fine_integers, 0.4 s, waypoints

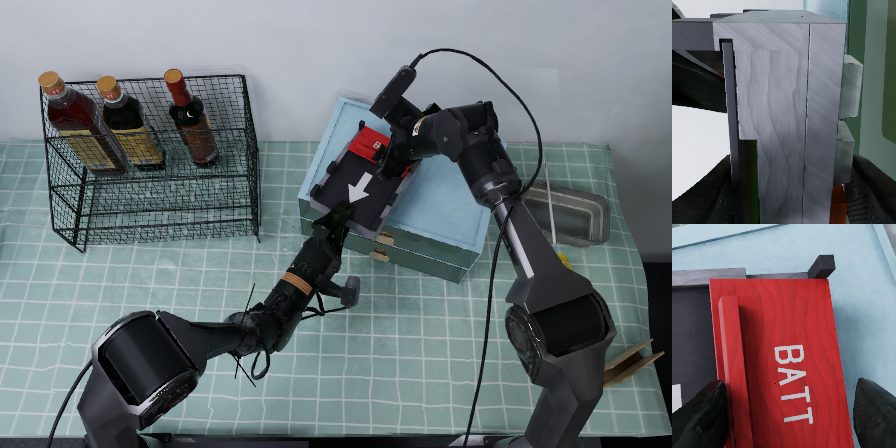R 473 -97 237, 43 30 -85, 78 -60 18, 53. L 369 -22 182, 86 -51 0, 0 0 -100, 43. Camera -1 1 937, 43 -1 -90, 0 -100 1
47316,-9676,23705,-26182,-13678,-8406,5269,36945,-2243,18161,-9051,15894,-15934,4278

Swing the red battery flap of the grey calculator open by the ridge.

45965,-8892,23574,-26483,-13978,-7936,5384,36949,-2236,18162,-9051,15891,-15931,0
